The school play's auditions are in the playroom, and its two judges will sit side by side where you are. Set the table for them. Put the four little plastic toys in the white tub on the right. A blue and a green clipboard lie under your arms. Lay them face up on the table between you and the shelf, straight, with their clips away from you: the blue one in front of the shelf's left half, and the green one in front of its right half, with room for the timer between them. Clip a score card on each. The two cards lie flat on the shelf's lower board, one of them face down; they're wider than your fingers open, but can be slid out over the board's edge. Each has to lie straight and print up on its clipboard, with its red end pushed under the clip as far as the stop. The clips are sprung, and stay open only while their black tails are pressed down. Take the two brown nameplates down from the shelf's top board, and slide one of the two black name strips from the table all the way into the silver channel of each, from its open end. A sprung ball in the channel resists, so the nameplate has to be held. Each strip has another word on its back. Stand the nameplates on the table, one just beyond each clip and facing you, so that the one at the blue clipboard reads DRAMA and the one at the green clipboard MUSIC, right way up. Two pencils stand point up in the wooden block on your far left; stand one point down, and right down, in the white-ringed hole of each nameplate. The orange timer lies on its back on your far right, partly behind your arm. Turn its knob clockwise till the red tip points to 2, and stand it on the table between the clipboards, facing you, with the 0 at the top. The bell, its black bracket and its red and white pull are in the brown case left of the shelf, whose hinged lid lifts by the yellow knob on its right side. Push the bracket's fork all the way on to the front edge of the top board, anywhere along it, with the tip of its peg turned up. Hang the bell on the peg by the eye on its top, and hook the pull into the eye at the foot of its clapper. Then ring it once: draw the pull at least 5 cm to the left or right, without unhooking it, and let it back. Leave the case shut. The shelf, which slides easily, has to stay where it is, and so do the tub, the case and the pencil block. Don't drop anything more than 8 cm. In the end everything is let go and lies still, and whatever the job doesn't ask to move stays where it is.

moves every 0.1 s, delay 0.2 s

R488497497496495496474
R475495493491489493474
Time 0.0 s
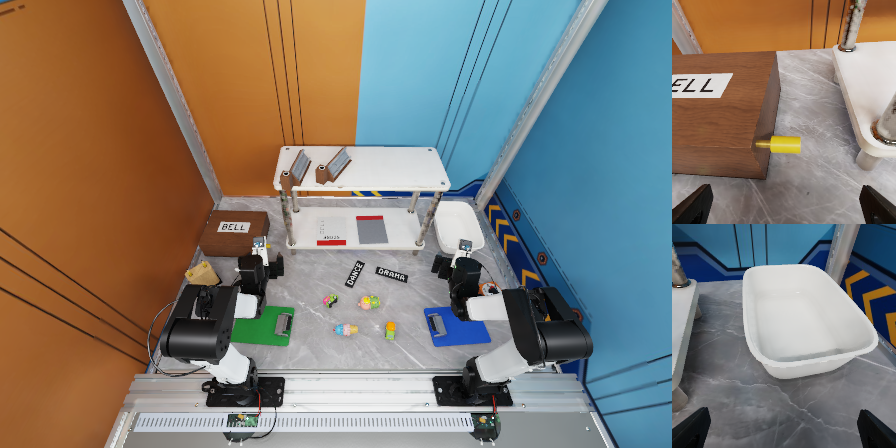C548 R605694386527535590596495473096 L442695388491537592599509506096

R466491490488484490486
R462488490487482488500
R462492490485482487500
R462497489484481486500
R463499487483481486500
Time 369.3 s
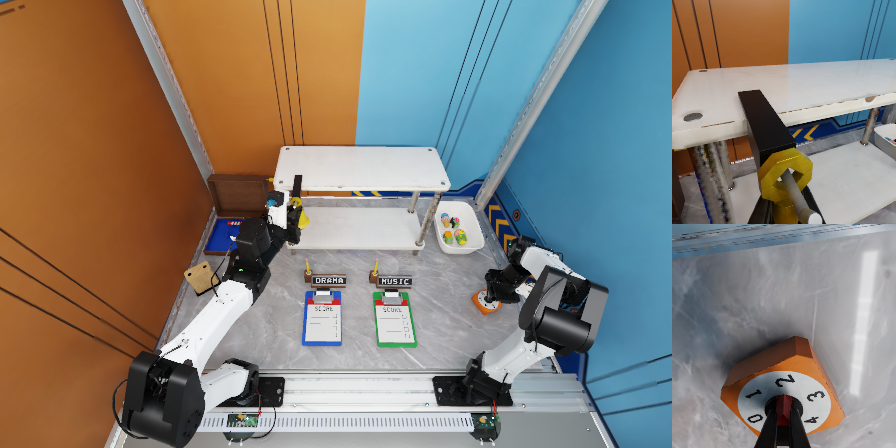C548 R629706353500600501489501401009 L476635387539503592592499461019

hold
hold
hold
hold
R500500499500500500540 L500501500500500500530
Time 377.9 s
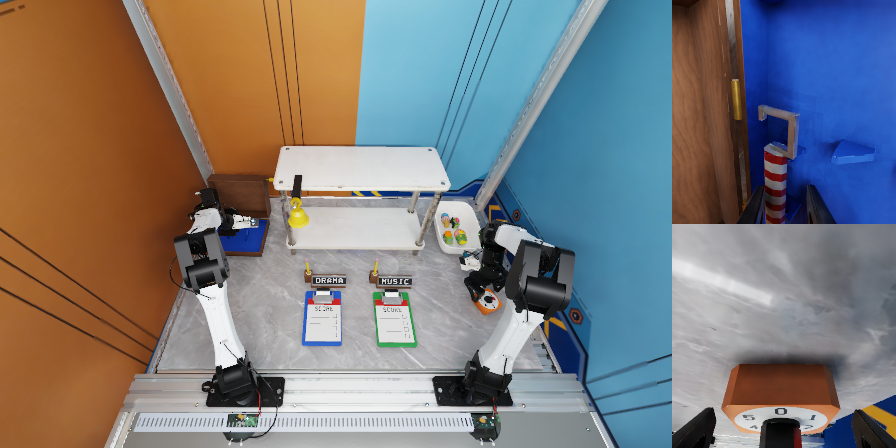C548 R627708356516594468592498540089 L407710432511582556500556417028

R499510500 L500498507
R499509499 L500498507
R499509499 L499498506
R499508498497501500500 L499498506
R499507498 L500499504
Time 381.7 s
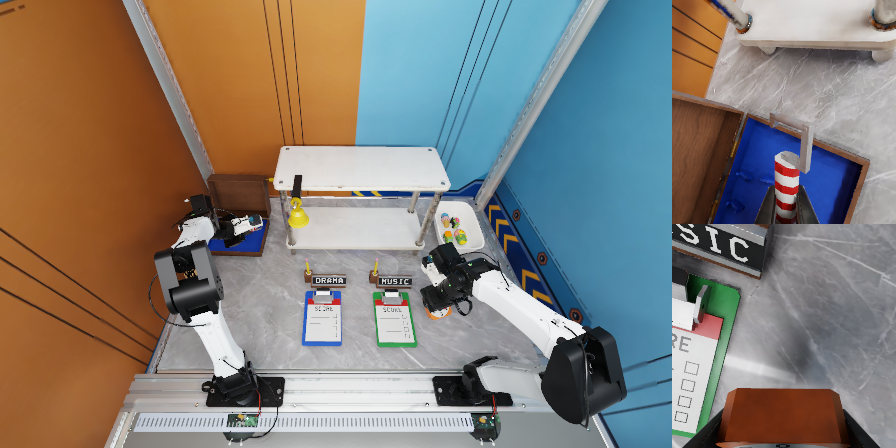C548 R577695346501597525595492529068 L429688406544569557532547418013

R463483517527511507490 L531472479506499478490
R462481519528513508490 L533472478506499478490
R464481518527511509490 L532473479506499479490
R462479518528512510490 L534472478506500479490
R461480519528513510490 L535471478507500478490
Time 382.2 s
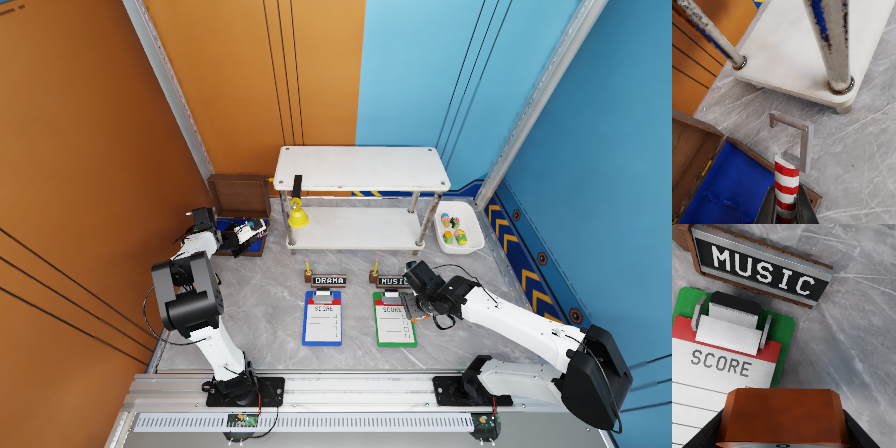C548 R561696344499590544596489525068 L439686397556557560547537420013

R464481518526512509490 L532473480507500480490
R462481517527512510490 L533473478506500479490
R461480518529513512490 L534470479507500477490
R464479516527511511490 L530472480507500480490
R462478516528511513490 L532469479507500479490
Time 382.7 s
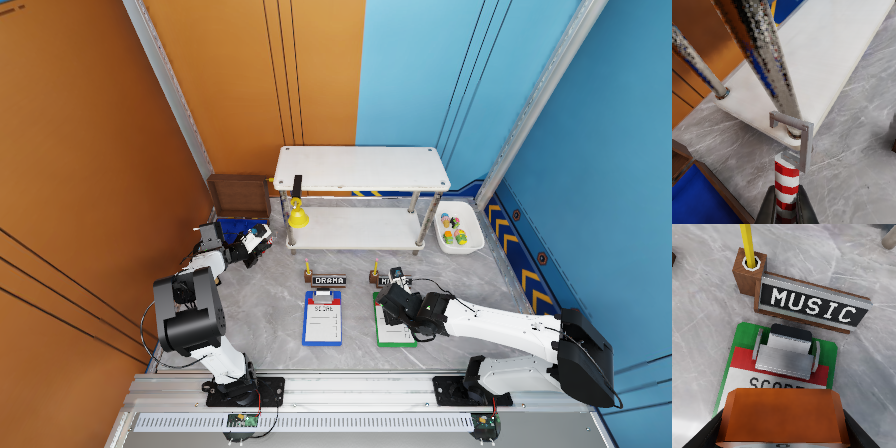C548 R547696344499578563598487518068 L451684389565542563558526422013

R459475516529511514490 L532465478508499478490
R463474516527510513490 L528468480507500481490
R460472515527510515490 L529464479508500480490
R458468516529510516490 L529461480508499480490
R460469513527509515490 L526464479508499482490
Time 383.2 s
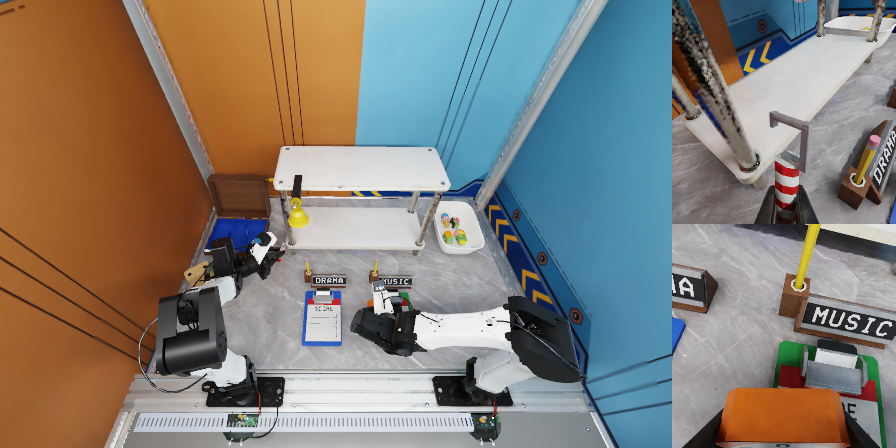C548 R536699343500564577598486512068 L461680381571527565564512424013

R466476512524508514490 L524462484508498483490
R474480512521508514490 L519462490508496484490
R481481511517507513490 L515468493507496488490
R485484510514506511490 L509474502507496492490
R488484510512505511490 L504478510507495495490
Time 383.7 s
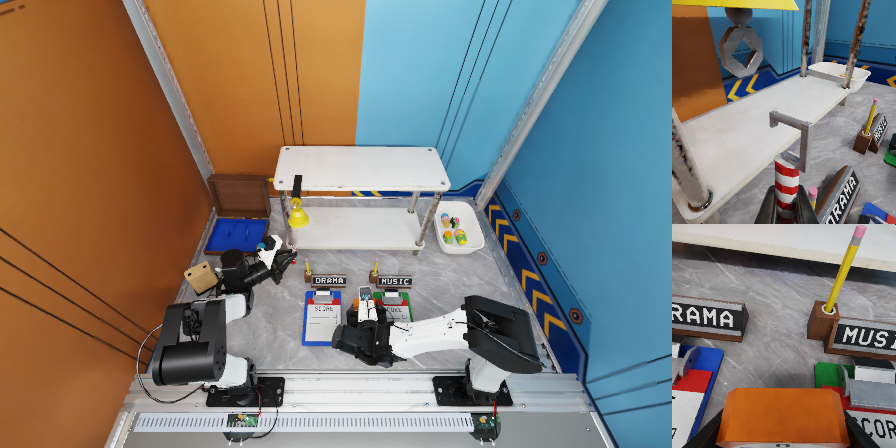C548 R525700344500548588599490505068 L473674375576511564565499424013

R490487509510504510490 L503483512506496497490
R492487508509504509490 L502486513505497499490
R494489507508504508490 L499485509506497500490
R496492506507503506490 L498485505507497500490
R497494506507503505490 L498489502506498500490
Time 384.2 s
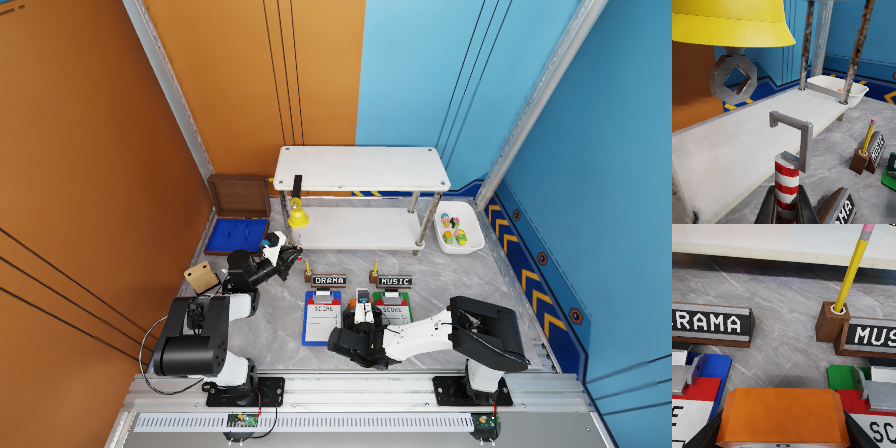C548 R523701345499543590600495503068 L476671377575506566566496425013

R497497505506503505490 L499489502505498500490
R498500504505502504490 L499490501505499500490
R499500504504502503490 L499490501505499500490
R500499503503501502490 L499490500505499500490
R500499503 L499492500504499500490
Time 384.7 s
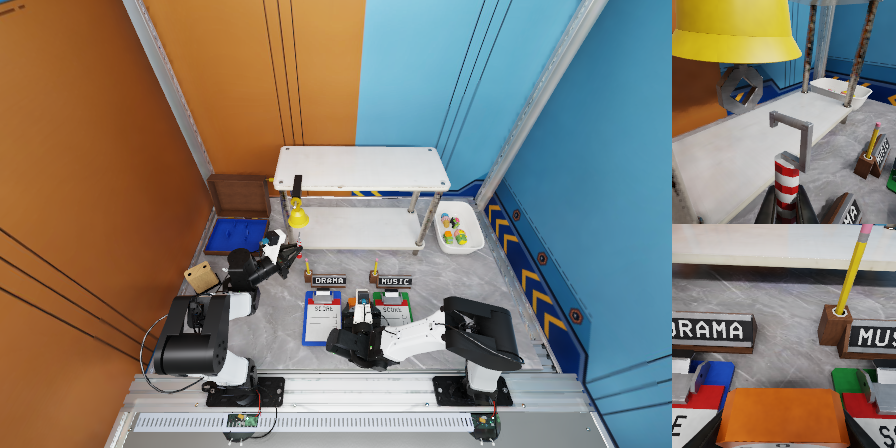C548 R522702346500539592600498501068 L476670378574504567567497426013

R500499502 L499494500
R500499502 L500496499
R500499502 L500497499
R500499502 L500498499
R500499502
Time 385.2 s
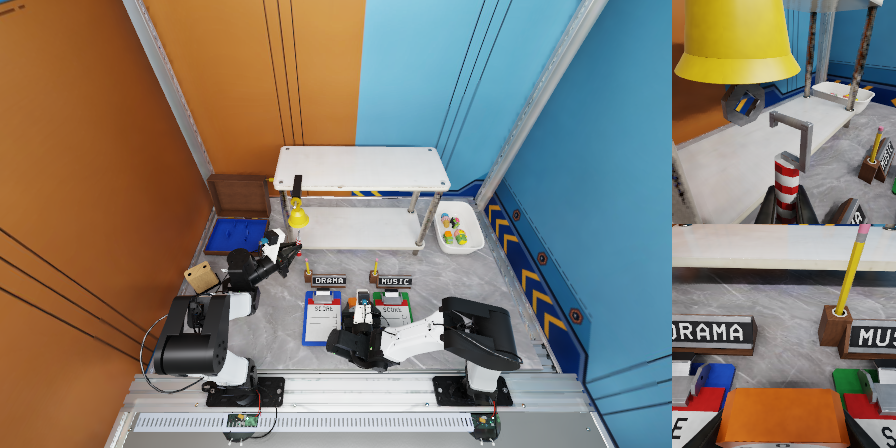C548 R522702346499538592600499501068 L476668379574502567567499426013

hold
hold
hold
hold
hold
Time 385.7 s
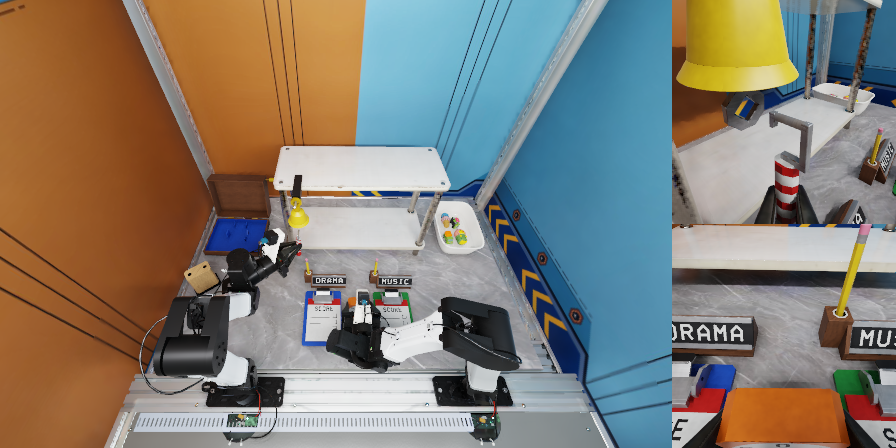C548 R522702347499538593600499501068 L476667379574502567568500426013

R500499500500501501526 L500501501
R500499500500501501526 L500501503
R500499500500501501518 L499501505
R499497500 L499500506
R499490499 L499500508
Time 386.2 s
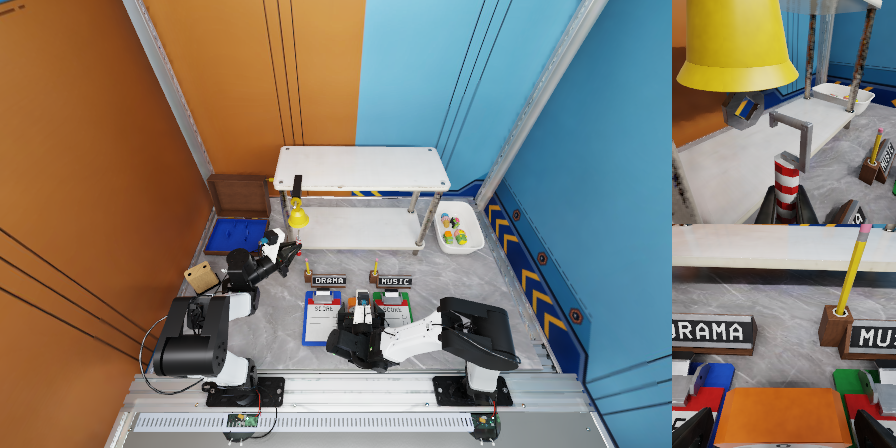C548 R522702347500538593600498501092 L476667379574502567568500426013

R499483499 L499501509
R498472498 L499503510
R496459497501500503500 L498505510
R497450495501500505500 L498505508
R499448494501500504500 L498505506
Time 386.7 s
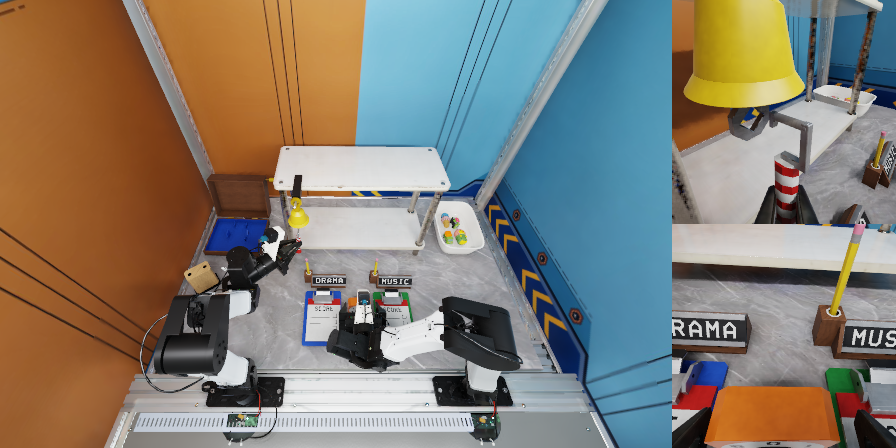C548 R523699346501539592600496500092 L476666380574501568568501426013

R513456497498500502500 L499505505
R526464500495500500500 L499504505
R537472503492500500500 L499504505
R544481505489500499500 L499504504
R547489506488499497500 L499503502
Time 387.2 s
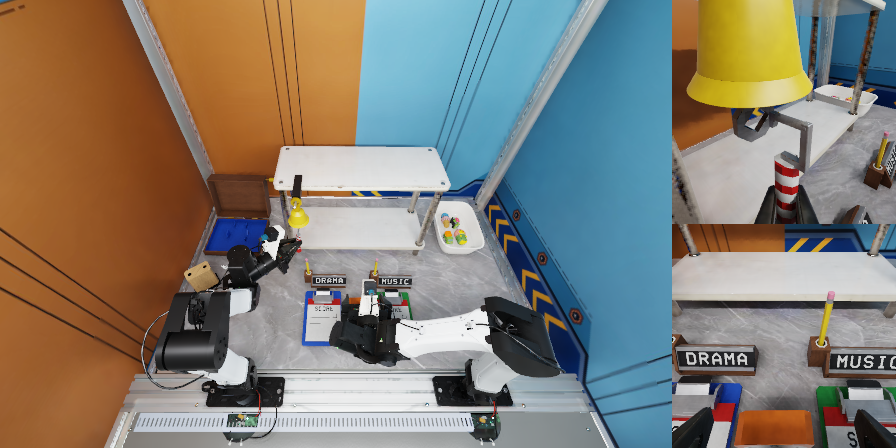C548 R527683346499541591600503500092 L476667381574501568568501426013

R545492504487497497500
R543492503487496497500
R541491503487496497500
R540491503487495497500
R540493502486495497500
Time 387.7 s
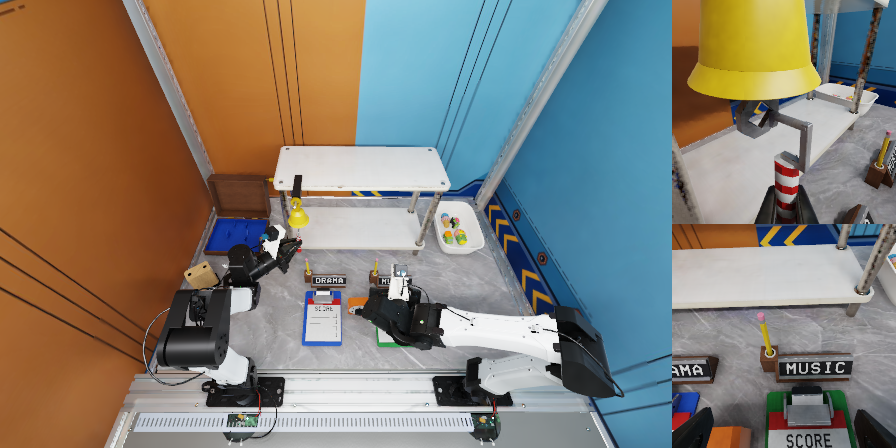C548 R544678349502551586600503496092 L476667382574502567568500426013

R540494501486494497500
R539494500486493498500
R537492500486492498500
R534489500487492499500
R531485501488491500500
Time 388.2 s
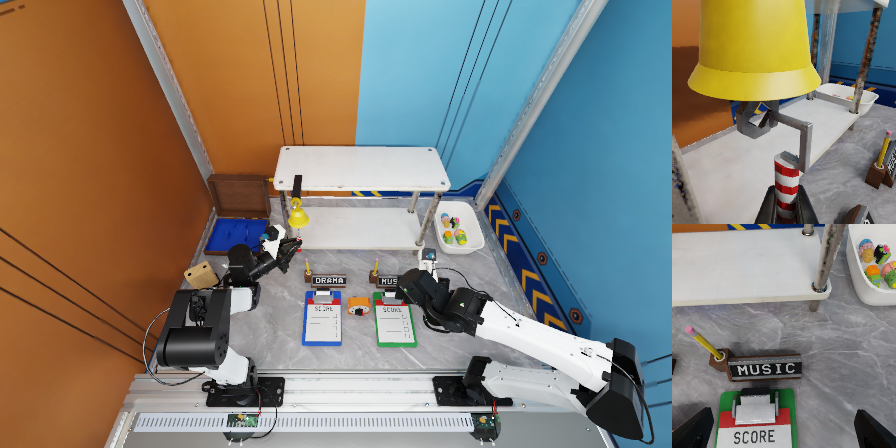C548 R563674353505564577600500493092 L476667382574502567568500426013

R529482502489491502500
R526481502490490502500
R514484500493490502500
R508485499495489502500
R507487500496490502500
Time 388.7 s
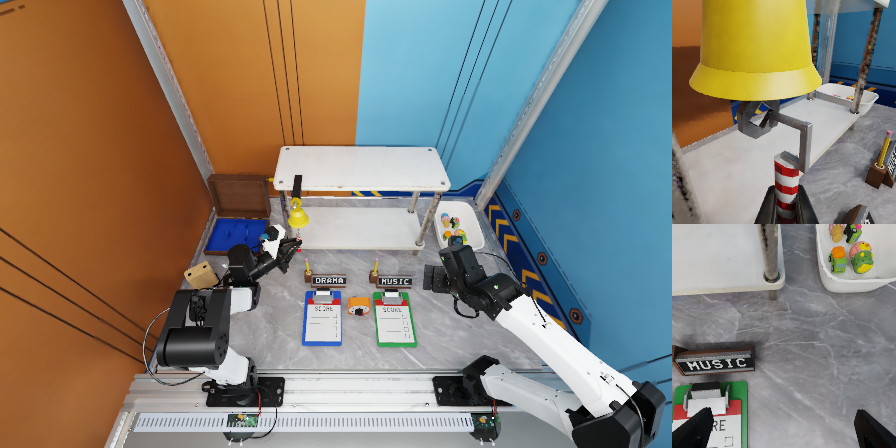C548 R582670355507576564600498491092 L475667382574502568568500426013

R509487502497492503500
R508486504498493503500
R503486503499493502500
R501486503500493502500
R500486503501494502500
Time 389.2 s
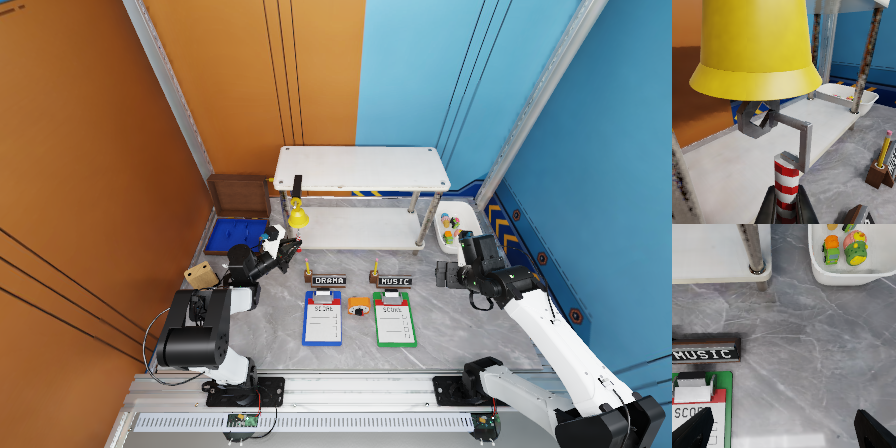C548 R588669355504581559600498495092 L475667382574502568568500426013

R502486503501495502500
R502486504502496502500
R502486504502496502500
R499487504503496502500
R497487504503496502500
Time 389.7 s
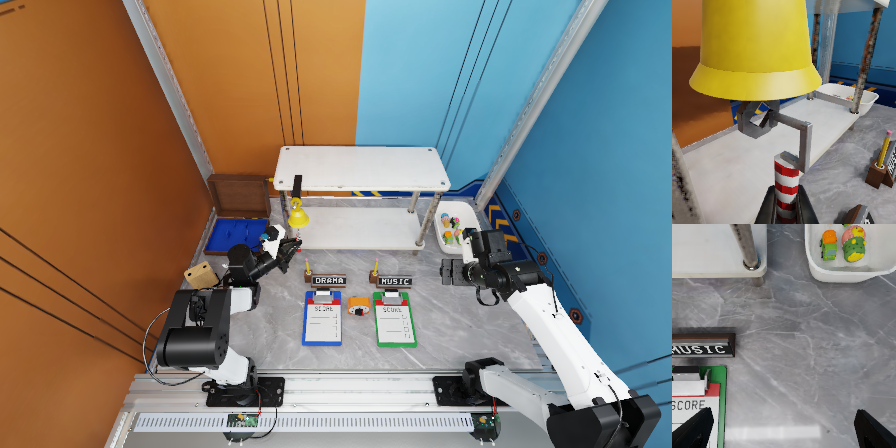C548 R591668356503583555600498497092 L475667382574502568568500426013

R495488503504496502500
R495488504504497502500
R496487504505497502500
R496487504505497502500
R496488504505498502500
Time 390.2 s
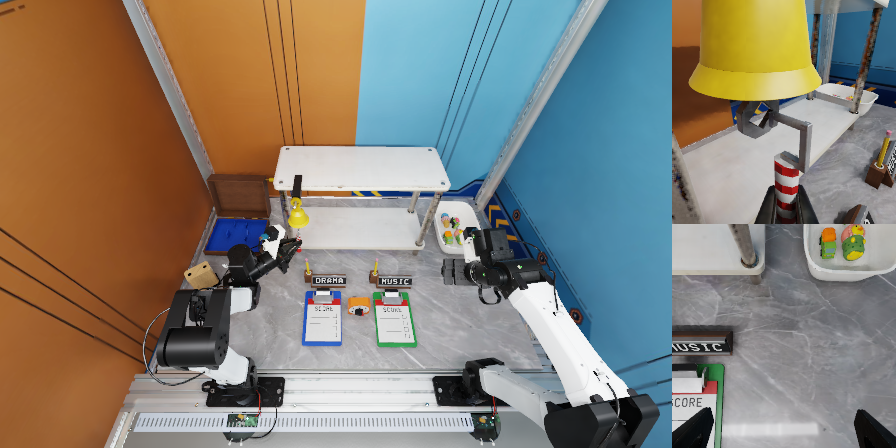C548 R591668356503584554600498498092 L475667382574502567567500426013

R497491503504499502500
R498494502503499501500
R499496502
R500497502
R500498502
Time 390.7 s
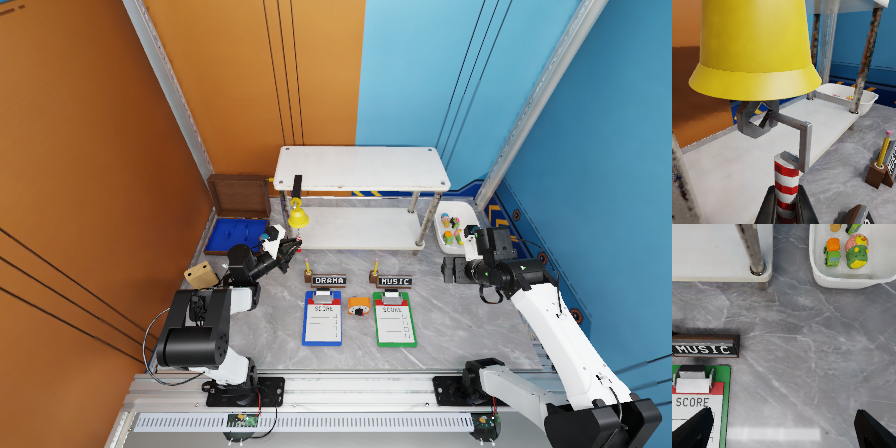C548 R590666356500582557600499501092 L475667382574502567567500426013

R501499501
hold
hold
hold
hold
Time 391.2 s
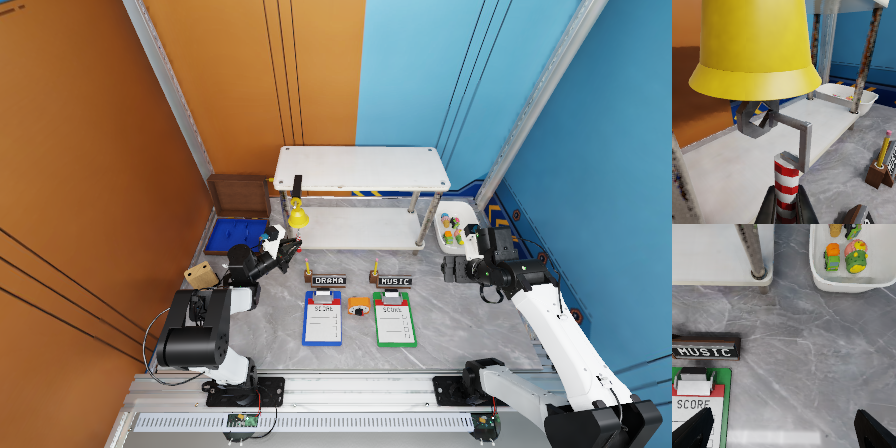C548 R590665357500582558600500501092 L475667382574502567567500426013

hold
L500500502
L500500503
L500499504
L500499504
L500499505
L501499505
L501499505
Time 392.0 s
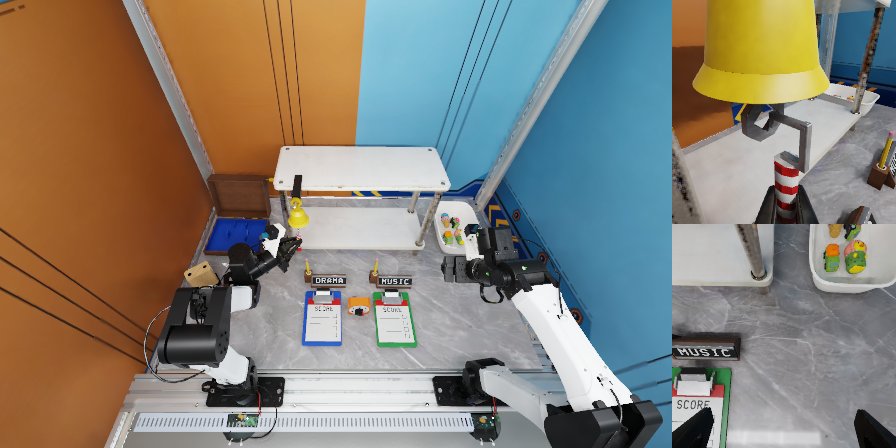C548 R590665357500582558600499501092 L475667383574502567567500426013

L500499505
L501500505
L501500505
L501499506
L501499506
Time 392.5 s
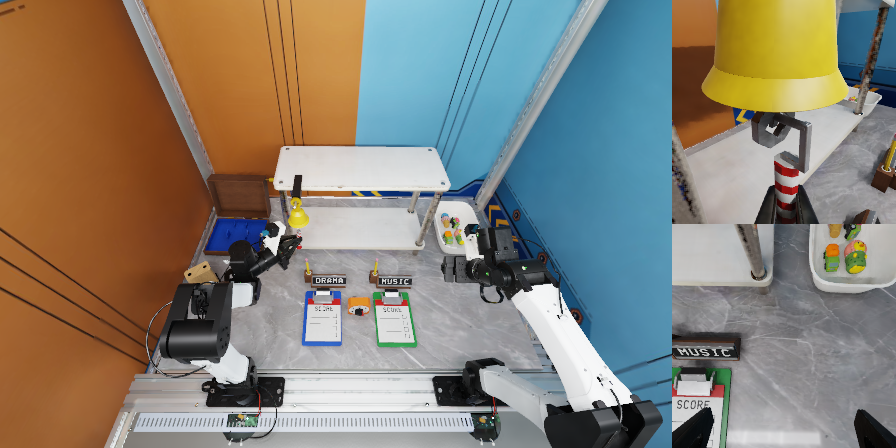C548 R590665357500582558600499501092 L475667385574502567567500426013

L501500506
L501501506
L501502504
L501504502
L501503500
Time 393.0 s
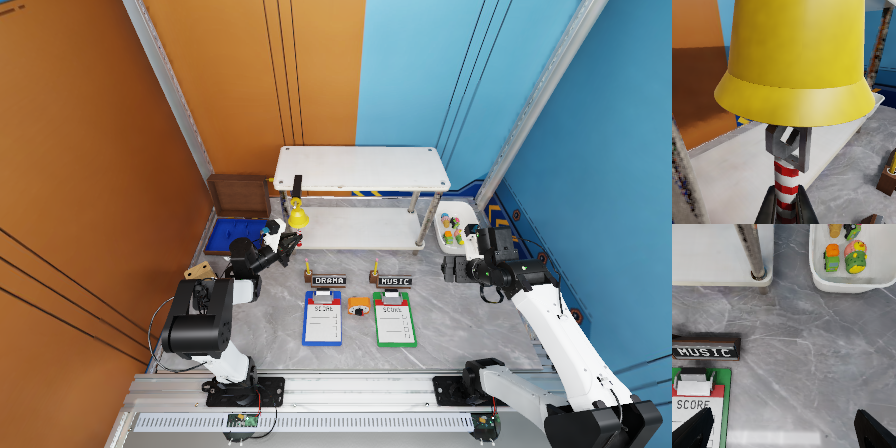C548 R590665357500582558600499501092 L475667388574502567567500426013

hold
hold
hold
L509499499500499498490
L517499499499498496490
L523498499499497494490
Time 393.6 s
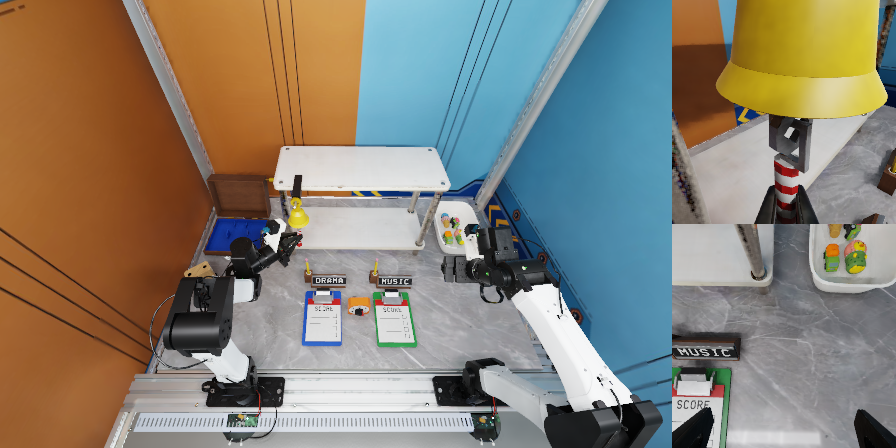C548 R590665357500582558600499501092 L475668388574502567567500426013

L524500499498496494490
L520498500499495493490
L518497500499495493490
L516497500498496493490
L515496500498496494490
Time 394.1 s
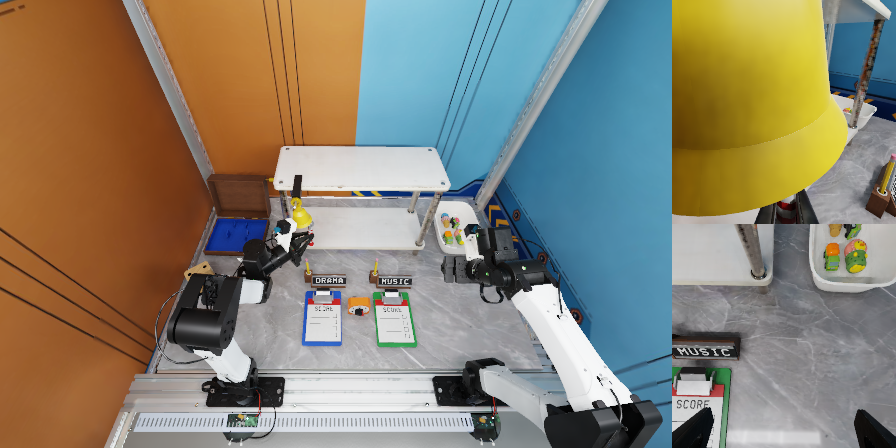C548 R590665356500582558600499501092 L486666387574497567567495426013

L514495500498496494490
L514495501498496494490
L509496501499497495490
L504498502499497497490
L501498503499497498490
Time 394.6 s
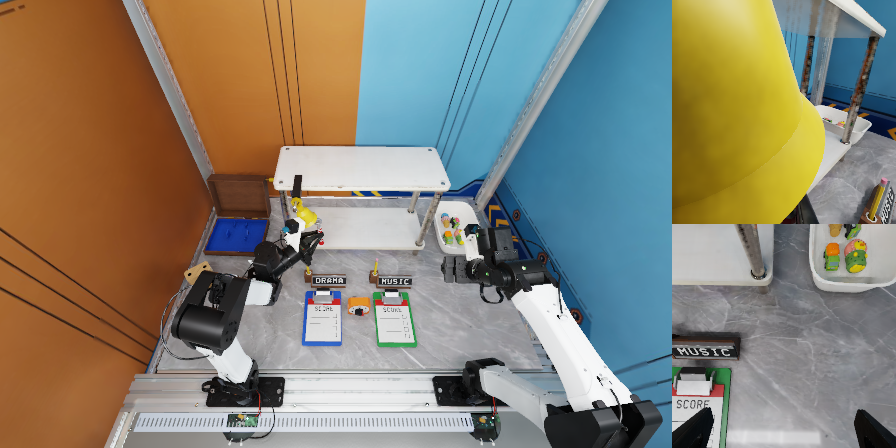C548 R590665356500582558600499501092 L492663387573493568567490426013

L502498502
L496501501500498500490
L490504501500499503490
L483507501501499504490
L480510501500499506490
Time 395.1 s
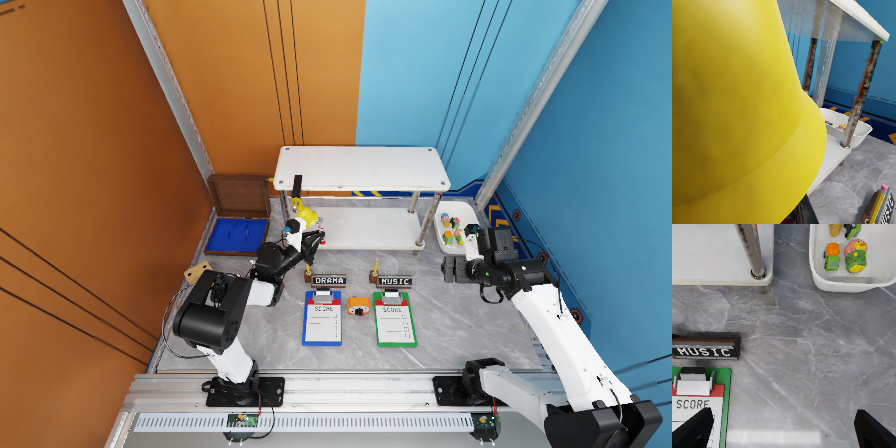C548 R590665356500582558600499501092 L492663387572492569568488428013

L481512498500500507490
L482514496500501508490
L483512495500502507490
L483511494500502507490
L485509493499502507490
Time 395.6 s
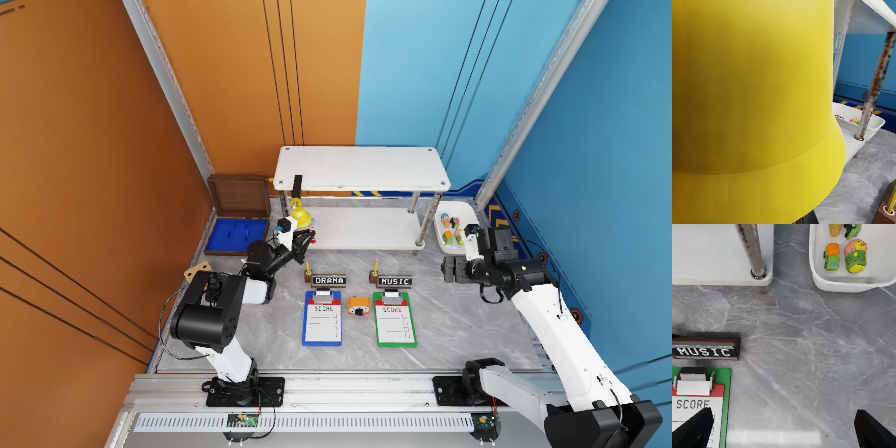C548 R590665356500582558600499501092 L484665389570495571570492429013

L487508493499502507490
L492505492499502505490
L493503492500502505490
L494502493500502504490
L492502494500501504490
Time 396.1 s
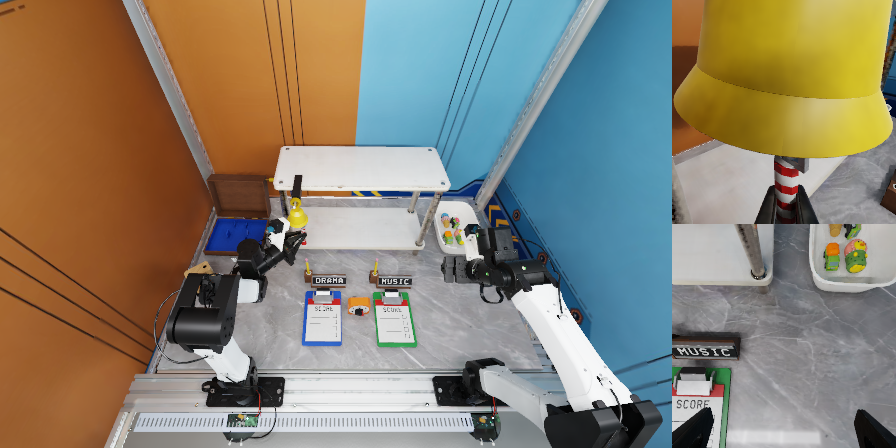C548 R590665356500582558600499501092 L478668389571500570570496429013

L493501494501501504490
L496502493501501503490
L499503493
L500502493
L500502493
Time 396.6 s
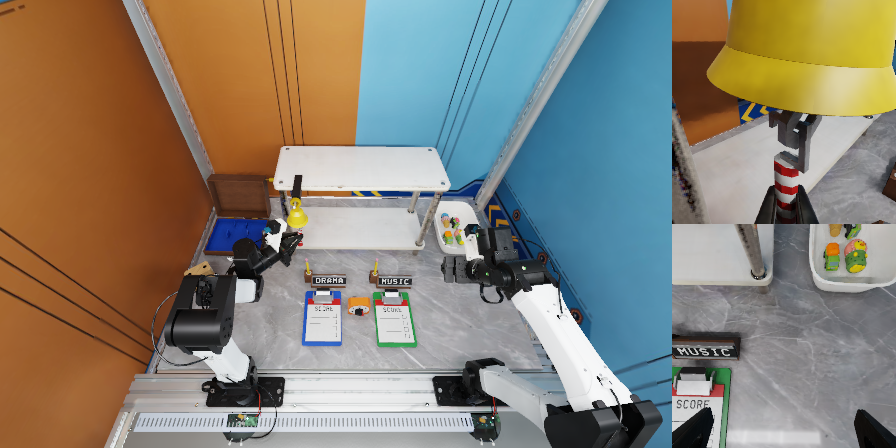C548 R590665356500582558600499501092 L476669389571502570570498429013

L500502494
L500502494
L500501494
L500501494
L500500495
L500498497
L499498498
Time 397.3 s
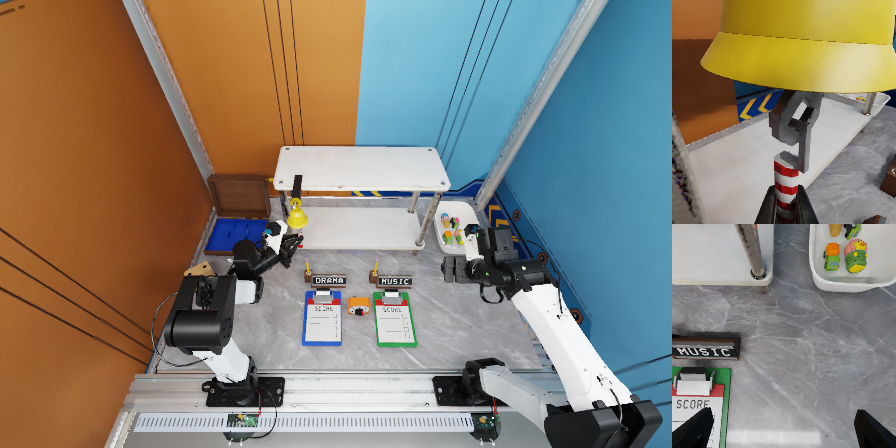C548 R590665356500582558600499501092 L476670388572503569570498428013

L499499499
hold
hold
hold
L500501500499500500530
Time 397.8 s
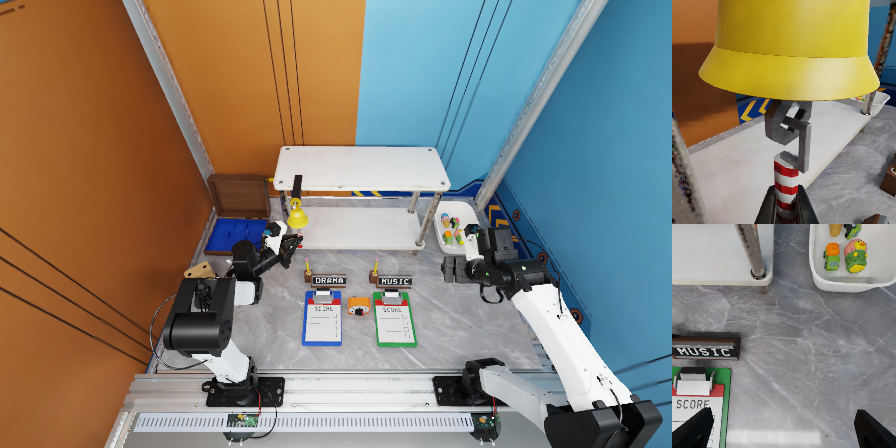C548 R590665356500582558600499501092 L476669387572502569569500428013

L500501500499500500530
L500501500499500500523
hold
L495501495
L490500490
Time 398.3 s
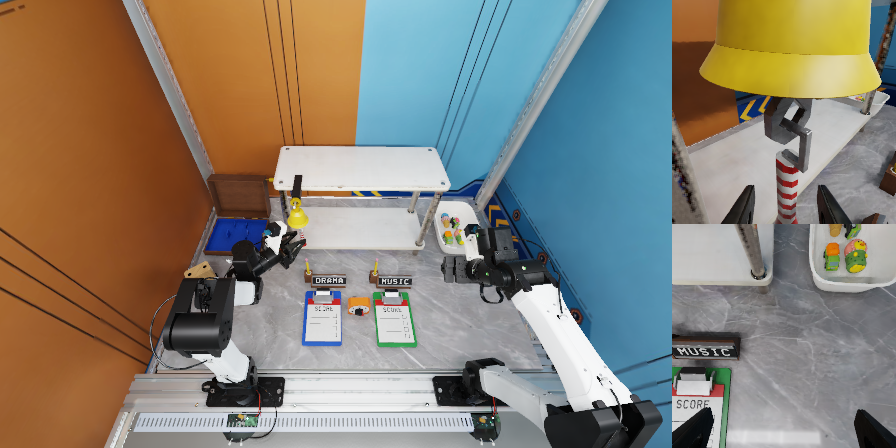C548 R590665356500582558600499501092 L476669387572503569569499428041

L481500481
L476499475
L474499473500501500500
L475499474499501499500
L480499490495498494500
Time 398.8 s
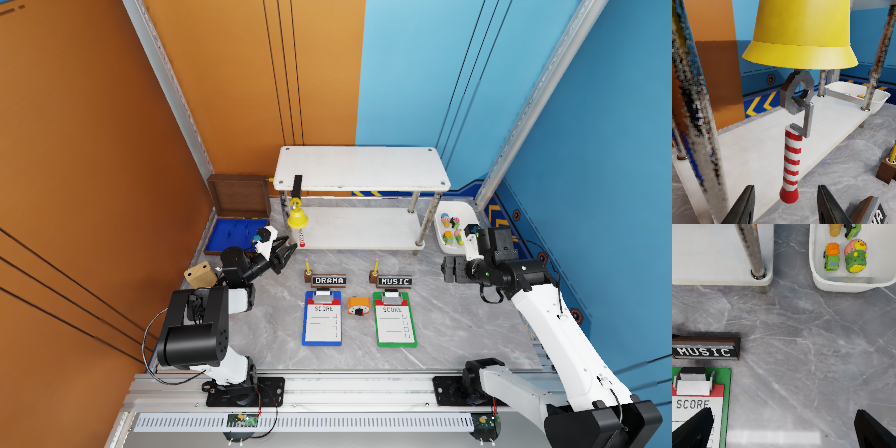C548 R590665356500582558600499501092 L466669380570502572572499430041

L484499505491495489500
L485498520487492484500
L482496529485488481500
L478492537485485480500
L475489540485482479500
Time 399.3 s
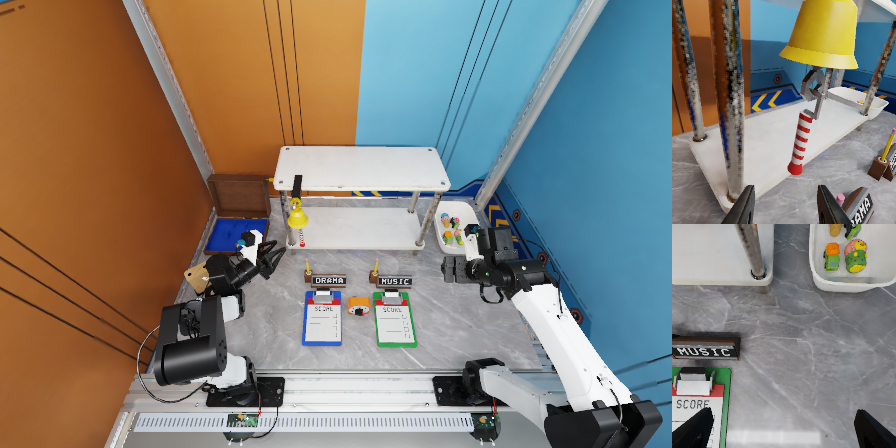C548 R590665356500582558600499501092 L460668379566502575574485435041

L475492540484482479500
L476495541482482478500
L477498541481482478500
L479499541481482478500
L480501541481482478500
